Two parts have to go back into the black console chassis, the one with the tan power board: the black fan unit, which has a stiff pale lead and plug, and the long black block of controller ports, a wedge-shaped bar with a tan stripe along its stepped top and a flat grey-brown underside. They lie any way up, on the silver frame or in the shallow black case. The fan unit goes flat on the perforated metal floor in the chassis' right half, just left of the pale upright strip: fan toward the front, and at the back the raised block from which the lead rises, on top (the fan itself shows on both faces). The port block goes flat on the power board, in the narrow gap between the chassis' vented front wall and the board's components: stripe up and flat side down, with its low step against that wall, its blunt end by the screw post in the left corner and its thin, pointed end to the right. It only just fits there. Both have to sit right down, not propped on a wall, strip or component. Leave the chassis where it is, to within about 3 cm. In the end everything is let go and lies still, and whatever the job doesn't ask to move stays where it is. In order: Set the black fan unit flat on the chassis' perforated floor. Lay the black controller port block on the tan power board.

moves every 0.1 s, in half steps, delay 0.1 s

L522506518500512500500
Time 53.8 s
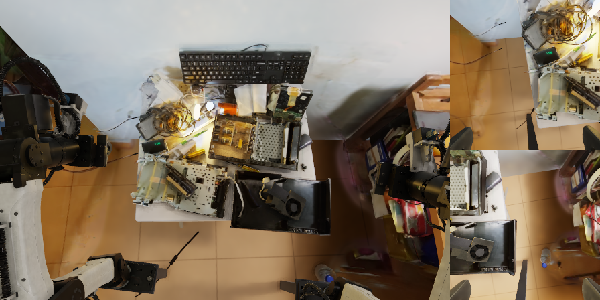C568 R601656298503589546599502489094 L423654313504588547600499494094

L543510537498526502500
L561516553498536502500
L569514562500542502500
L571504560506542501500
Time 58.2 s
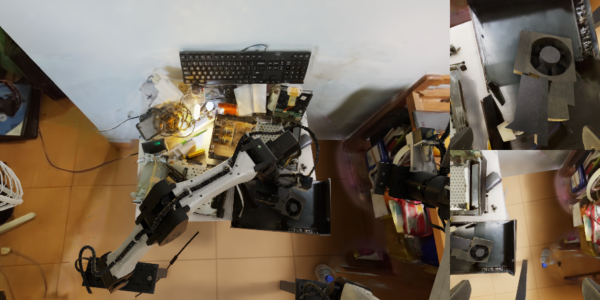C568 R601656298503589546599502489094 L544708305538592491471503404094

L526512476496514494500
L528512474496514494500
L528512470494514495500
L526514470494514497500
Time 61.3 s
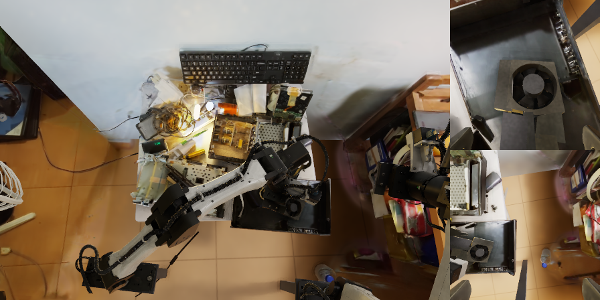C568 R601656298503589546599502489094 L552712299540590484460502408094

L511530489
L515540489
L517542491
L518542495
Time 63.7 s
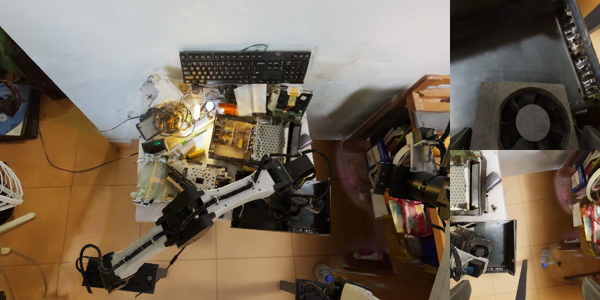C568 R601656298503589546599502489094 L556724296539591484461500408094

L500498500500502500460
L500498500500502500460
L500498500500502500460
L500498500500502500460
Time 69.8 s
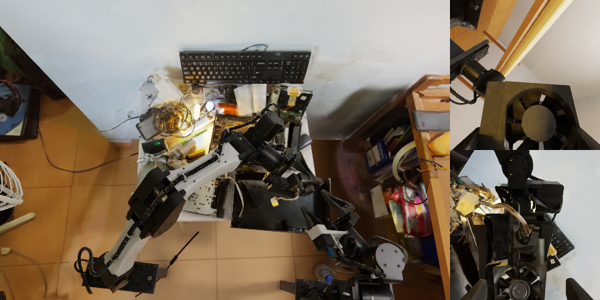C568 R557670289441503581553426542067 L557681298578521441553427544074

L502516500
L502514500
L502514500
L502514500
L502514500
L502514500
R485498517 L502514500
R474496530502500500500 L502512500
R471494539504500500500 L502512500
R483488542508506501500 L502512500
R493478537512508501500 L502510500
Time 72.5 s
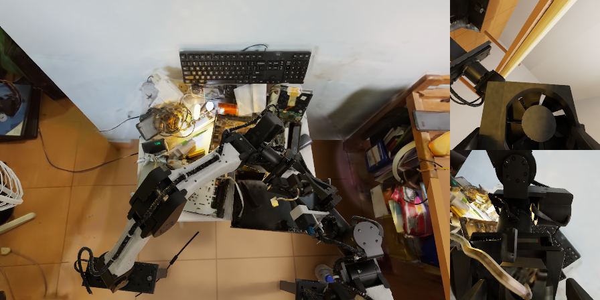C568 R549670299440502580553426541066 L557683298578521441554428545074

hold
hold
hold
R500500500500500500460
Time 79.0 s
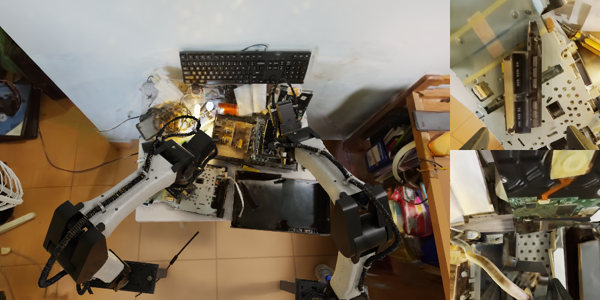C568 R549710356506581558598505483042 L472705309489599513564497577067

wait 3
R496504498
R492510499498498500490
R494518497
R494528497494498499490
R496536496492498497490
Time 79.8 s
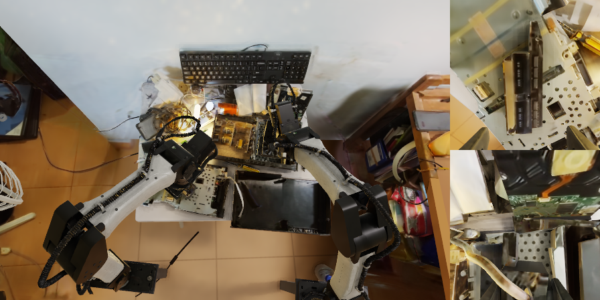C568 R548711356507581558598504483042 L472705309489599513564497577067

R498544494492498497490
R498530496494498499490
R498524496
R498522496496498498490
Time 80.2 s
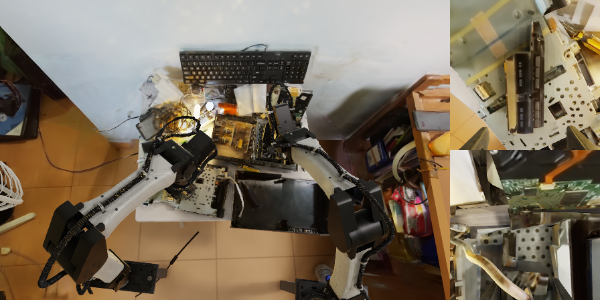C568 R548716356508583555598502483042 L472705308489599512564498577067

R498528496
R498528496
R498526498496498498490
R496526500496498498490
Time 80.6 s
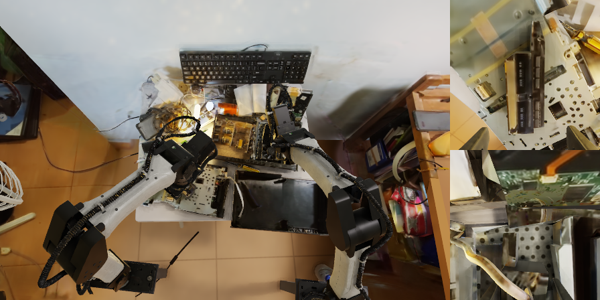C568 R549719355508584553598501483042 L472705308489599512564498577067

R496528502
R496522502496498498490
R494510504
R495502506
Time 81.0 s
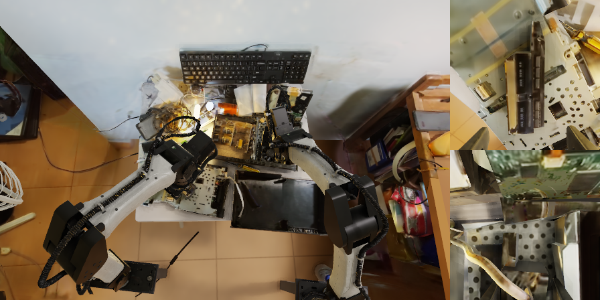C568 R549722355509585551598500483042 L472705308489599512564498577067

R494502504
R496502502
R496502502
R496502502
hold
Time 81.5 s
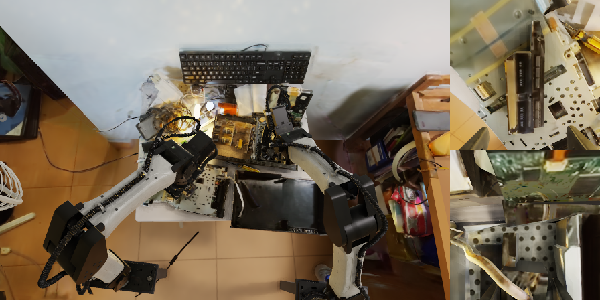C568 R548722356509585551598500483042 L472705308489599512564498577067

hold
hold
hold
R500502498500500500514
R500502498500500500509
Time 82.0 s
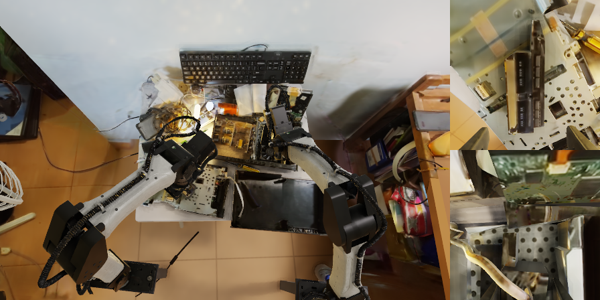C568 R548722356509585552599500483042 L472705308489599512564498577067

R500502498498498500508
hold
hold
hold
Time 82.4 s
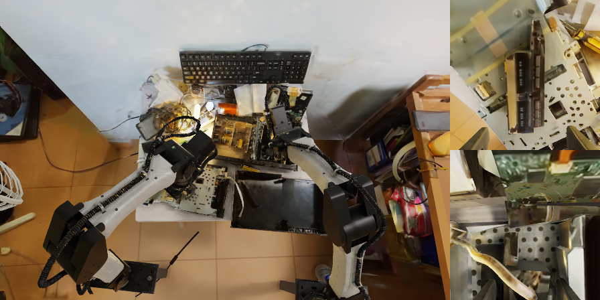C568 R548722356509585552599500483051 L472705308489599512564498577067

hold
R499480486 L494524502500498500500
R498460472 L488544503498498502500
R498460474 L488546503
R496440474502500502515 L493546507
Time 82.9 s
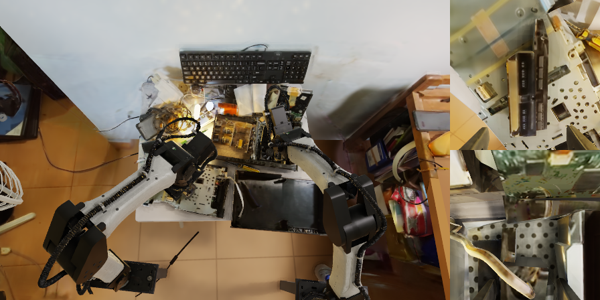C568 R548722354509587549599498484051 L471708307488599511564500577067

R496426478506502503515 L495542514
R498422480506502503509 L495544514
R498424482506502503500 L495542512
R501432486504504504500 L495540510
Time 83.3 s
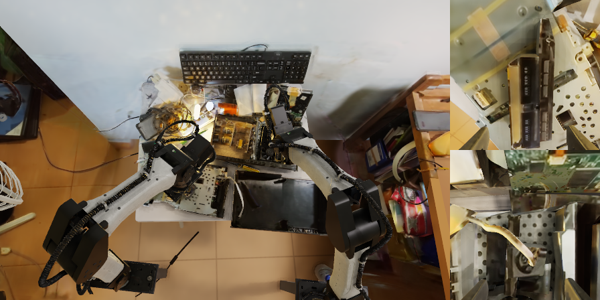C568 R547716351509587549599498485065 L471710308489599512564498577067

R499438488506504503500 L495540508
R499438492506504503500 L495540508
R499436490508504503500 L495540508
R499434492508504503500 L495540508
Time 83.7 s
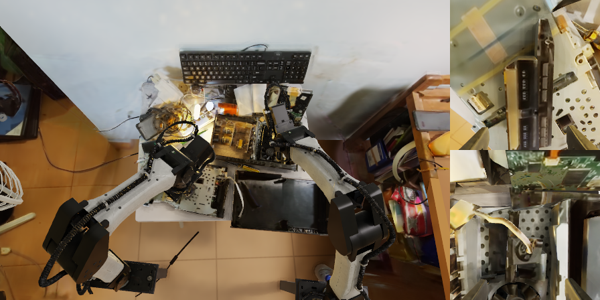C568 R547714350509587548599498485065 L471711309490599513564496576067

R499434492508504505500 L493542507
R500438496508504505500 L492542505496498504500
R500446496510506505500 L492538505496498504500
R500452496508506505500 L492536503496498504500
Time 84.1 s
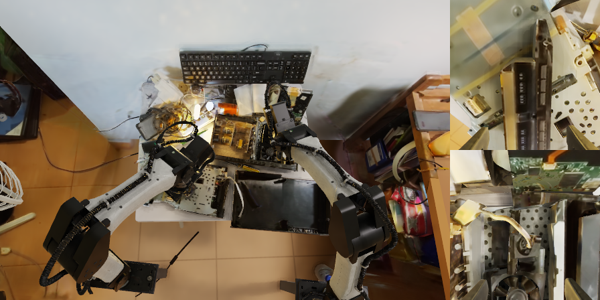C568 R547711350509587548599498486065 L471712309490599513564496576067

R500454496508504503500 L492534503496498504500
R500456496508504503500 L492534503494498504500
R500454498510504503500 L492532503496498504500
R500458500510504503500 L492528503
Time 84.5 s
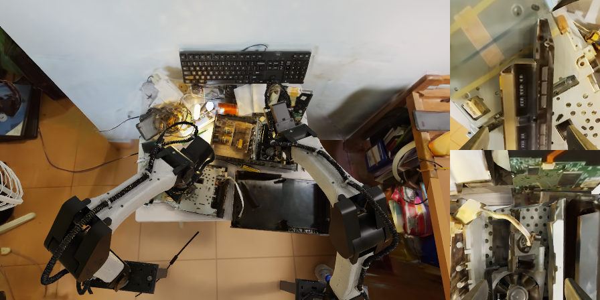C568 R547709349508587549599499485065 L470715309489599512564498577067

R502472502506504501500 L496516502
R504494500 L498504504
R504508500 L500500504
R504510500
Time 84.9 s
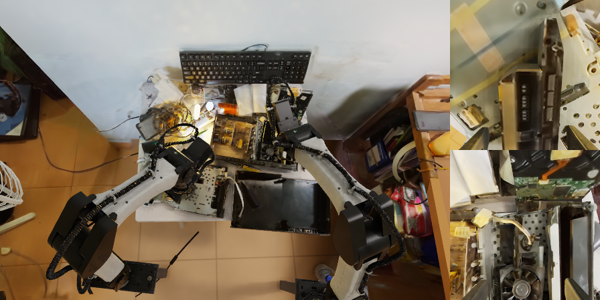C568 R547704349508585552599501483065 L470717309489599511564498577067

R502510500
R500510500
R500510500
R500510500
R500508500
R500508500
R500508500
R500508500 L498500500500500500460
R500508500 L498500500500500500460
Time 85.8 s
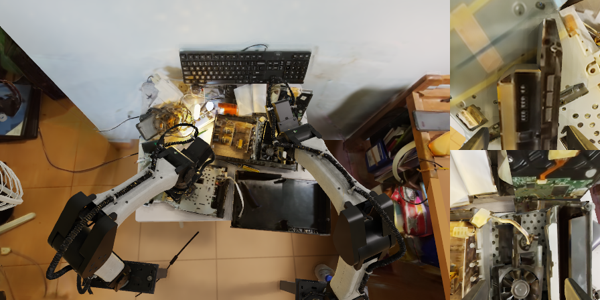C568 R547704349509585552599500483065 L470717309489599512564498577048

R500508500 L498500500500500500460
R500508500 L498500500500500500461
R500506500 L498500500500500500461
L500500500500500500461
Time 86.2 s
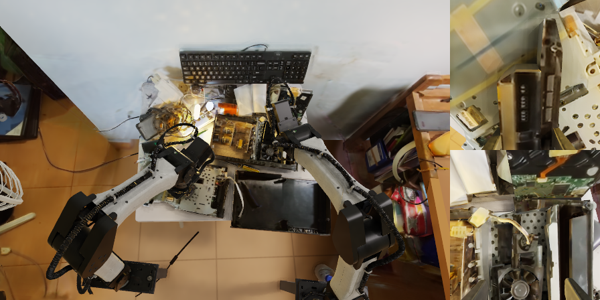C568 R547705349509586551599500483065 L470717309489599511564498577040

R504498500 L500470500
R506494499 L500440500
R510492499 L500410500
R514490499 L506402505500510500490
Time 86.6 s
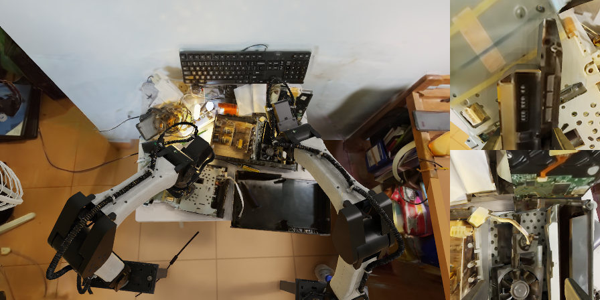C568 R547705349509586551599500483065 L470713310489599511564499577040

R518486498 L506408501500522500490
R520482496 L508432501498536500490
R524478496 L512450503496546498490
R528474496 L521458508498552498490
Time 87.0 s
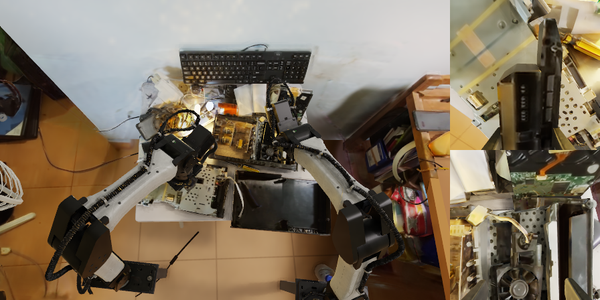C568 R548706349509586550599499483065 L472704312490599513573499568040

R528470496500498502500 L527464514498556496490
R528466494 L531470515498556494490
R525462492 L533478513496558496490
R523456492502496504500 L535480513496558496490
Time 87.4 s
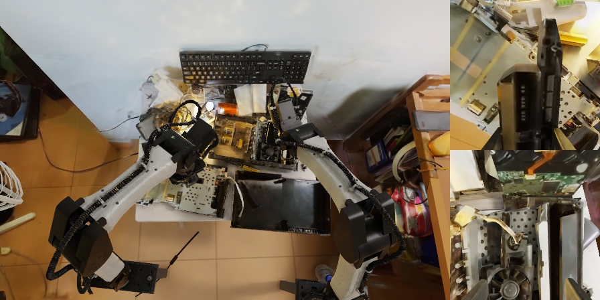C568 R551706349511587548598497483065 L475700315493599516588499547040

R521452492504496506500 L537480515498560494490
R521450492504496506500 L538478517499560494490
R522450494504496506500 L540480517499560494490
R521452492504496506500 L542480521499560494490
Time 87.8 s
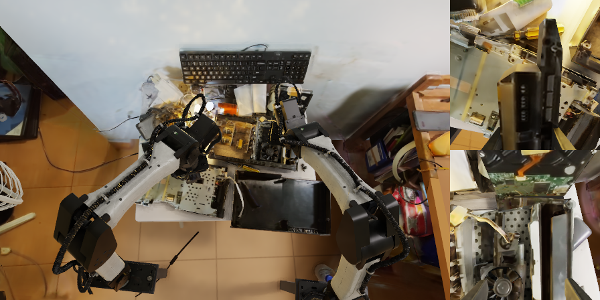C568 R553704348511587548598497483065 L478699318497599516598500521040

R521452492504496506500 L542482523501560494490
R519450492505496508500 L542482521501560494490
R521448492505496508500 L542482521501560494490
R519450492505496508500 L544482522503558492490
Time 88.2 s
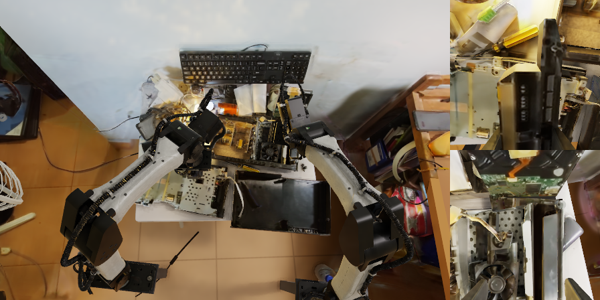C568 R556703347511588547599497483065 L482698321500599517600501493040

R519450492504496506500 L544484522503558492490
R519450492504496506500 L544486522503560494490
R519448492506496505500 L546486526505560492490
R519446492507496507500 L548488526505560492490
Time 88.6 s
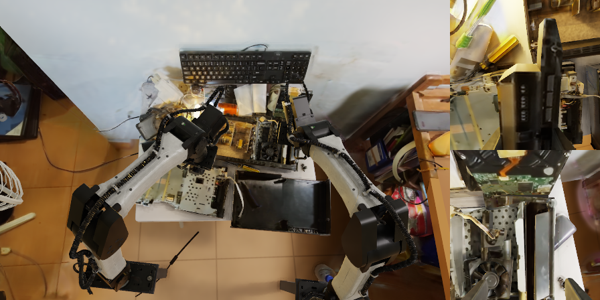C568 R558702346511588546599496483065 L486698324503599517594503466040

R519444492507496507500 L548488526505560492490
R519446492507496507500 L548490526505560492490
R517450493506496505500 L548492526505560492490
R517448493506496505500 L548494524505560492490
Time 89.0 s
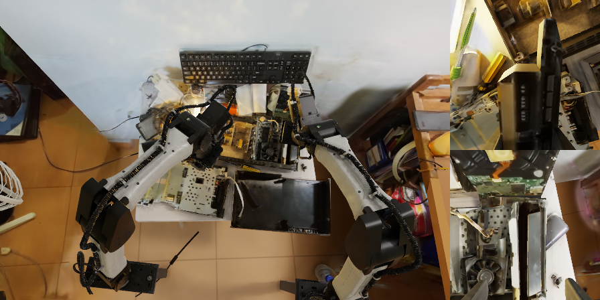C568 R561699346511588545599496483065 L489700327505599516581505442040

R517448491507496507500 L548494526507560491490
R519446490507496507500 L550496526507560491490
R519446490507498507500 L551496528507560491490
R519448490506496505500 L553498530507560489490
